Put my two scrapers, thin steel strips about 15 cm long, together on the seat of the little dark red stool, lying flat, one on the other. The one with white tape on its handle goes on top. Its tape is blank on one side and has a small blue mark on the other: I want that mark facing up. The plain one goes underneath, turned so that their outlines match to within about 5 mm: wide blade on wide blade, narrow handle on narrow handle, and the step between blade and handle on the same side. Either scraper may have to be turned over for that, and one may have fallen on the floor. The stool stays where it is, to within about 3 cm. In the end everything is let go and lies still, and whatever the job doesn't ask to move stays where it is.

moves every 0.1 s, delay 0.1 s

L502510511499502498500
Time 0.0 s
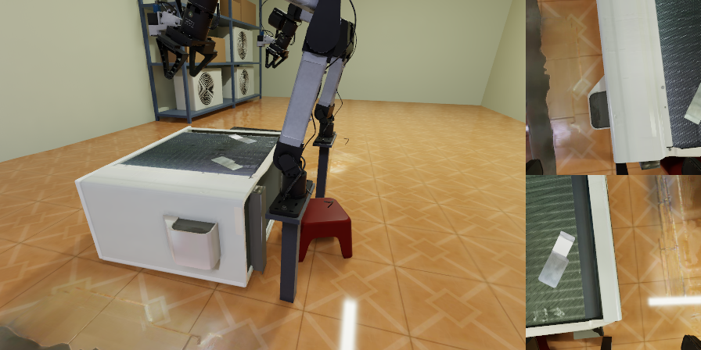C523 R509507587455588516536501593092 L450508422459589518536498593092

L504521522497505496500
L506529529496506495500
L507529529495505495500
L507529527495504495500
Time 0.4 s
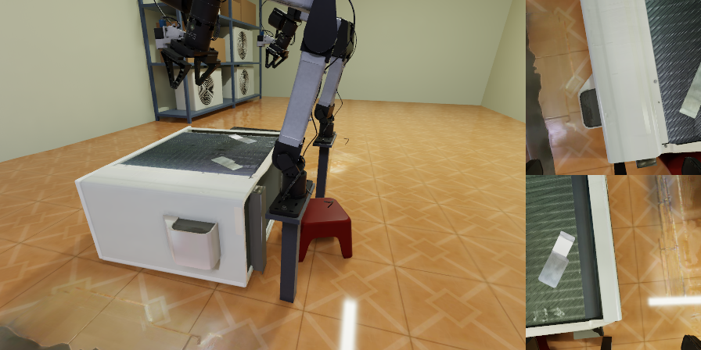C523 R509507587455588516536501593092 L451515430464592519543498590092

L506529527495504495500
L505531527495504495500
L505532528495504494500
L505531528495504494500
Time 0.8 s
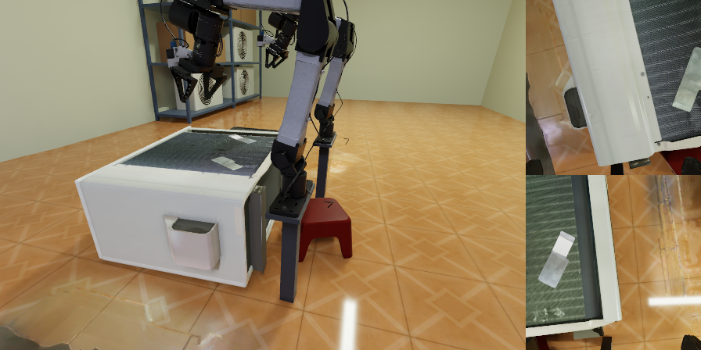C523 R509507587455588516536501593092 L454525440471594517550500587092

L505531528495505495500
L505532528495505495500
L506532528494505495500
L504522518496503496500
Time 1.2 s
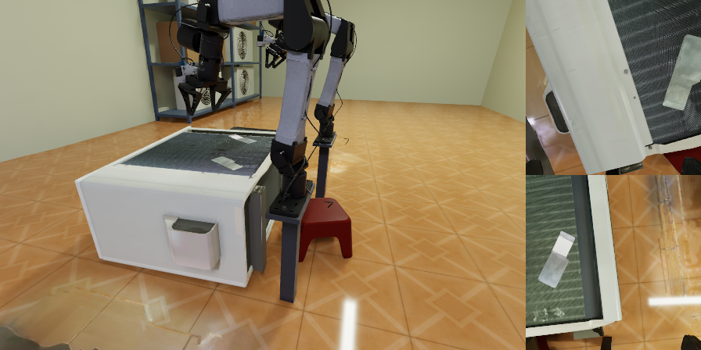C523 R509507587455588516536501593092 L456535451478597514556501583092

L504521519496503496495
L504523522496504497495
L506530529495506495500
L507533529495506494500
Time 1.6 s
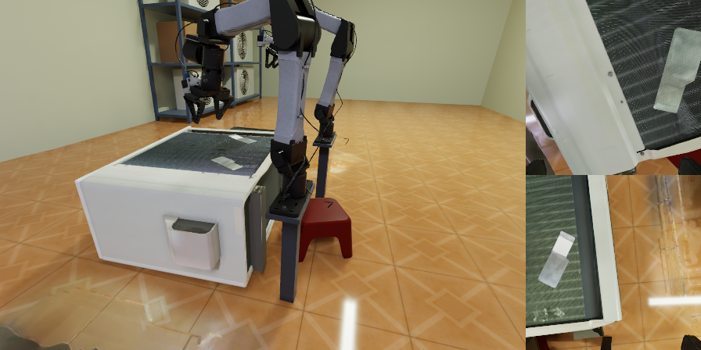C523 R509507587455588516536501593092 L457543459484598511561501579088

L506533529495506494500
L507531530495506495500
L507530531496506495500
L505528533497506496500
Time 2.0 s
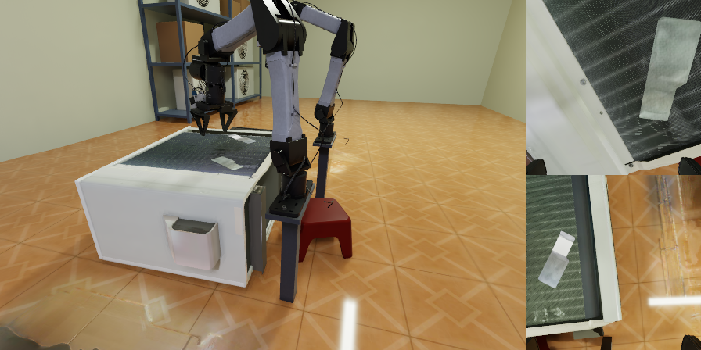C523 R509507587455588516536501593092 L460555468492600505567502574088

L502523533498506496500
L500513528500504498500
L499508525501504499500
L499506524501503499500
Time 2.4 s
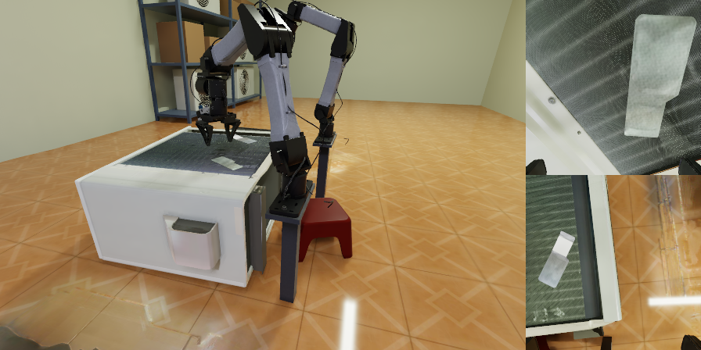C523 R509507587455588516536501593092 L462564474497600499571503570088

L500507524501503499500
L501508521501503498500
L501506519502503499500
L500503518502502499500
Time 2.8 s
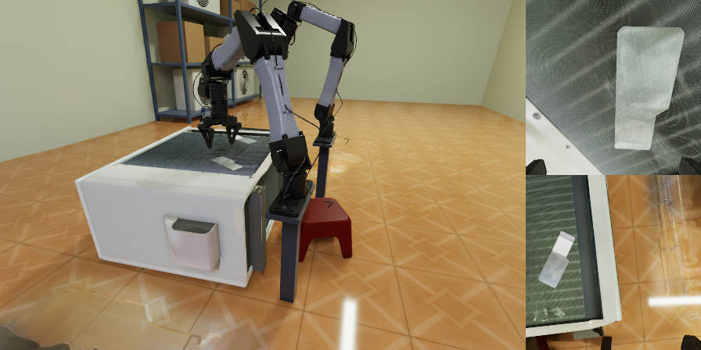C523 R509507587455588516536501593092 L463568479499600497574503568088

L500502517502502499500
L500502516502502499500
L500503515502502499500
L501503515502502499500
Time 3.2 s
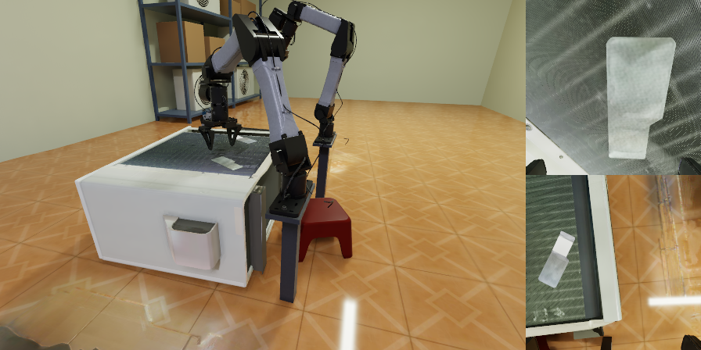C523 R509507587455588516536501593092 L463570482500600496575502567088

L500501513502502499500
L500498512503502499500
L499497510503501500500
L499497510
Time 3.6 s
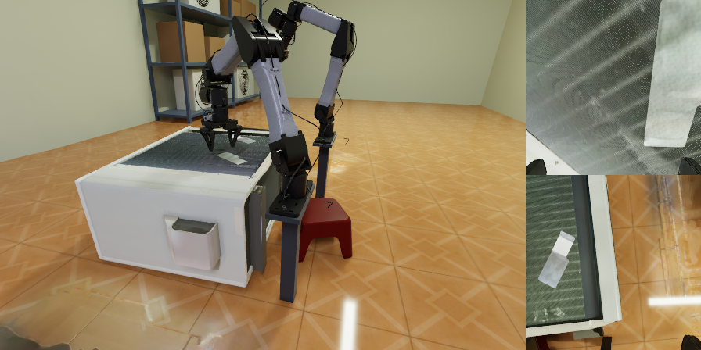C523 R509507587455588516536501593092 L463571483501600496575502566088

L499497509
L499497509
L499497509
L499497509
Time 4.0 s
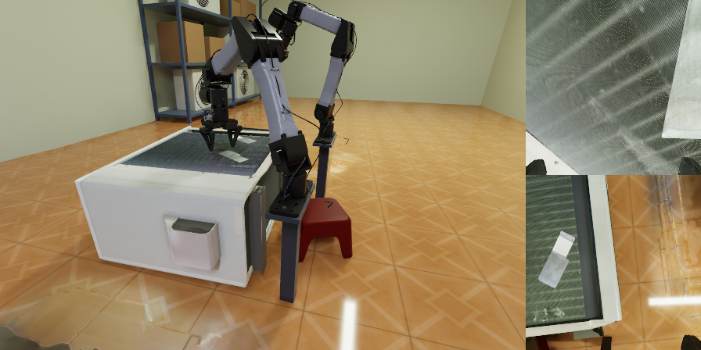C523 R509507587455588516536501593092 L463571483501600496575502566088

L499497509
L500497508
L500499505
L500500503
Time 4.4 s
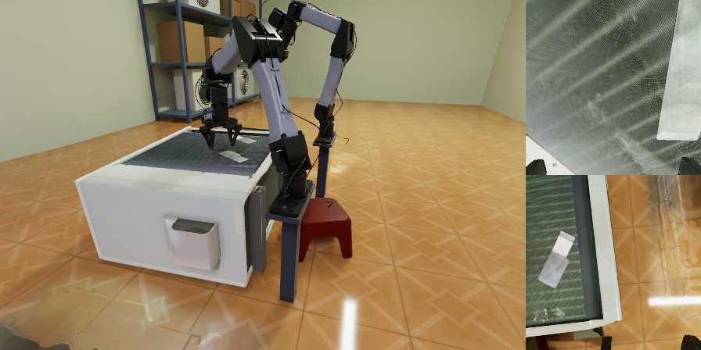C523 R509507587455588516536501593092 L463571485501600497575501566088

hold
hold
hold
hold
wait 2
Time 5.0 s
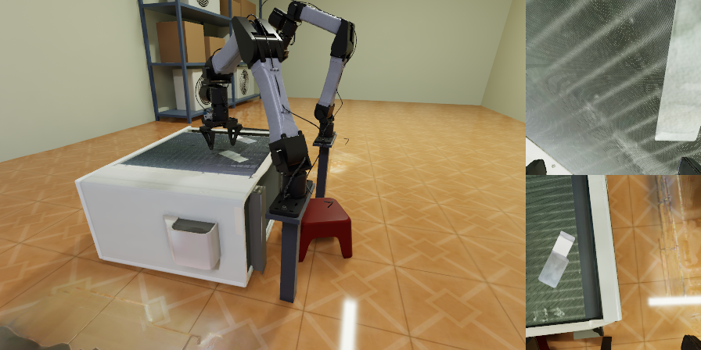C523 R509507587455588516536501593092 L463571485501600498575501566088

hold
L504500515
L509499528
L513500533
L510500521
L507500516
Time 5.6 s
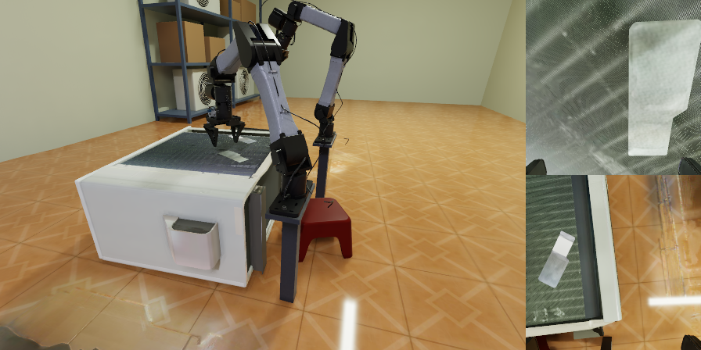C523 R509507587455588516536501593092 L466570495500600500577500564088

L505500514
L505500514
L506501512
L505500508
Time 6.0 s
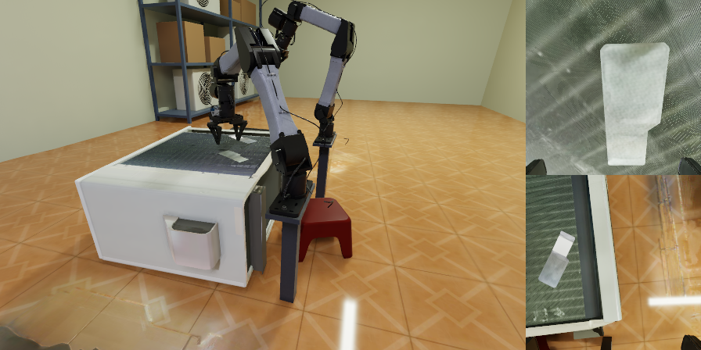C523 R509507587455588516536501593092 L467570501500600500577500564088

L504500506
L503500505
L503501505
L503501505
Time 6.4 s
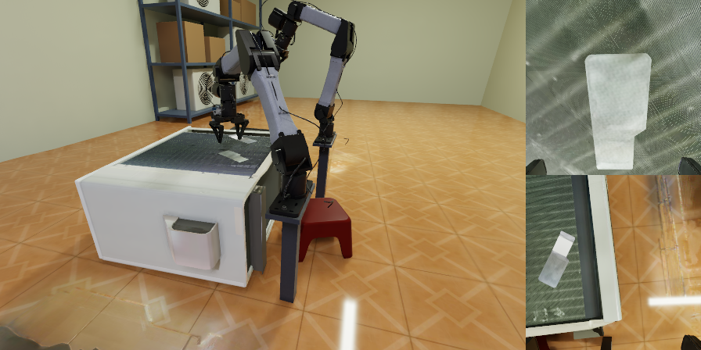C523 R509507587455588516536501593092 L468570505500600500576500565088

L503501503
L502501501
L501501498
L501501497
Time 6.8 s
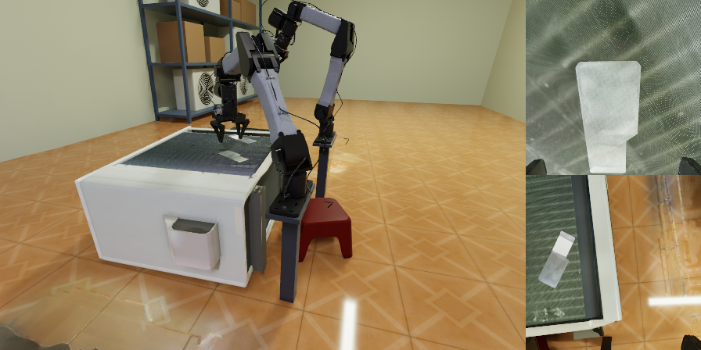C523 R509507587455588516536501593092 L469570507500600500576500565088

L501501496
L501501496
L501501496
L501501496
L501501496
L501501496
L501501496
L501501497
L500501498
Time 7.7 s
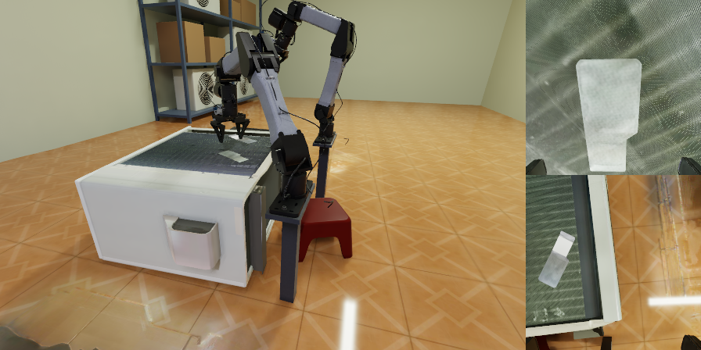C523 R509507587455588516536501593092 L469570507500600499576500565088

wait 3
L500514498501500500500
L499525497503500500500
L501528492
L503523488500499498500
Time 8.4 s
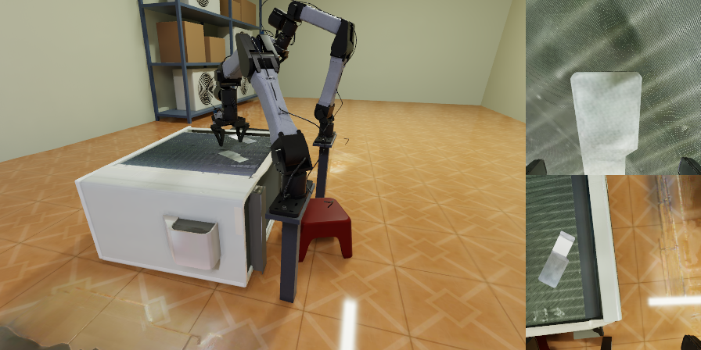C523 R509507587455588516536501593092 L469575507500600501576499565088

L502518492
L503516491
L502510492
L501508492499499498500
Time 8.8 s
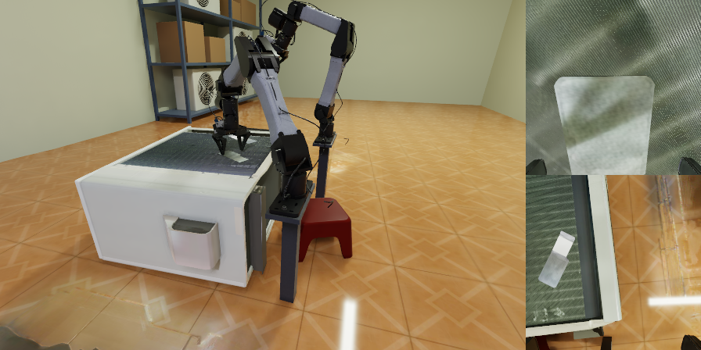C523 R509507587455588516536501593092 L470582506500600502576499565088

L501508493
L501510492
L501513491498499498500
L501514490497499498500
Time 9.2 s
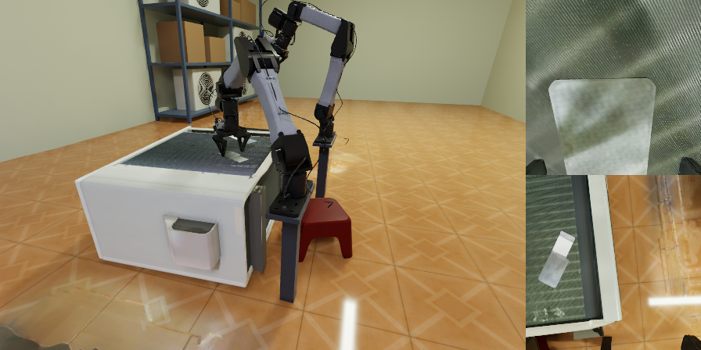C523 R509507587455588516536501593092 L470584506501600502576498565088

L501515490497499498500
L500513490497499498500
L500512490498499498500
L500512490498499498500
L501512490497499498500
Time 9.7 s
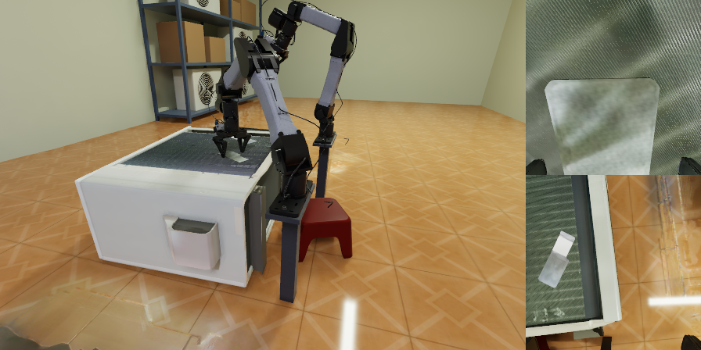C523 R509507587455588516536501593092 L470585506502600502576498565088

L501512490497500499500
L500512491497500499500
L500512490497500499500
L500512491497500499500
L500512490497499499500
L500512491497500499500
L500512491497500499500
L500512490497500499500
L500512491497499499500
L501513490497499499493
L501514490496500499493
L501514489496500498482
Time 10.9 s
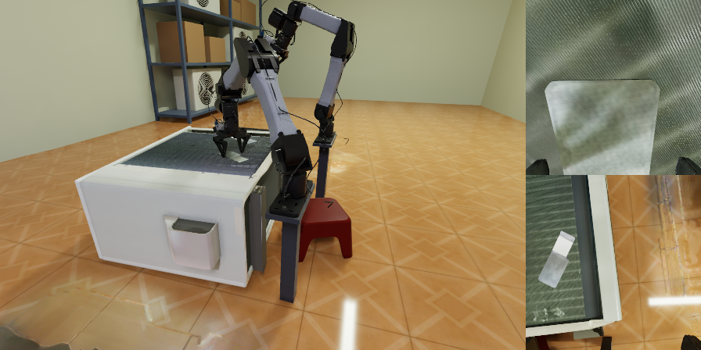C523 R509507587455588516536501593092 L470585506502600502575497566083

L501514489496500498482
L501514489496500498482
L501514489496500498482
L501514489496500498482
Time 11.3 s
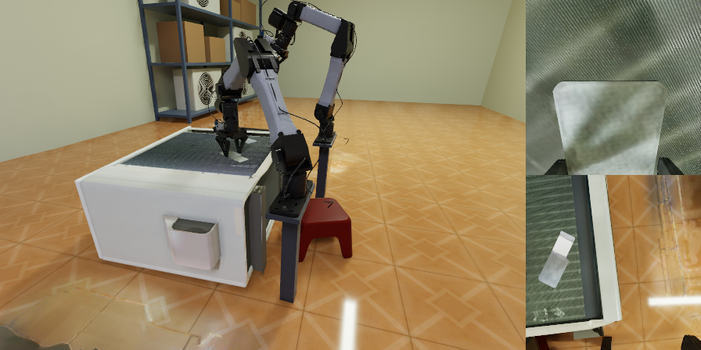C523 R509507587455588516536501593092 L470585506502600502575497566058

L500514489496499499482
L501513489496500499491
L501513489496500498491
R494510496499502498500 L500499492499500499491
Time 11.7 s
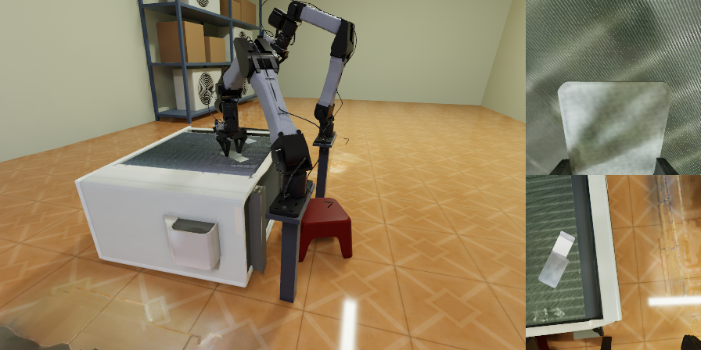C523 R509507587455588516536501593092 L470585506502600502575497566055

R488520492498504496500 L499484496501499501490
R487523492497505495500 L498479497
R488527494496507494500 L504467498503499502490
R486528494497509494500 L508454500505499503490
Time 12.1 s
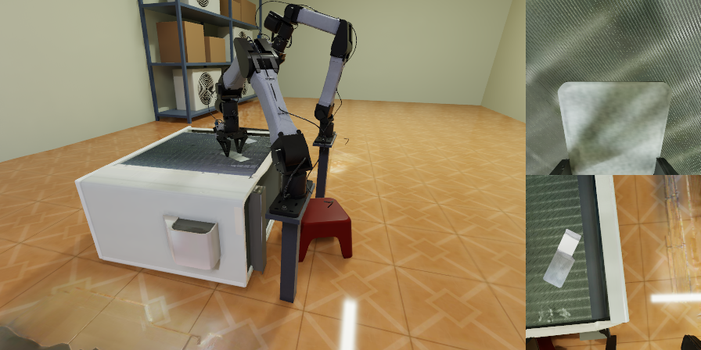C523 R505512584458590514536503593092 L471584505503600500575498566055

R488525494497508494500 L506451502507498504490
R489525494497509494495 L517454501507498504490
R489525495498509495495 L527463497506497503490
R488526494498508495500 L535472490503496502490
